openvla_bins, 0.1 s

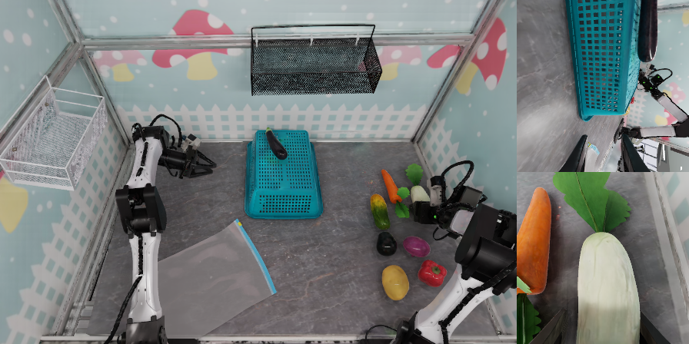R 540 118 1011, 0 -10 99, 100 4 1, 60. L -155 -12 990, 90 23 36, 43 -56 -71, 31. Camera 887, 0 -63 -78

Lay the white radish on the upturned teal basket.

128 128 128 128 128 128 134 128 128 128 128 128 128 86
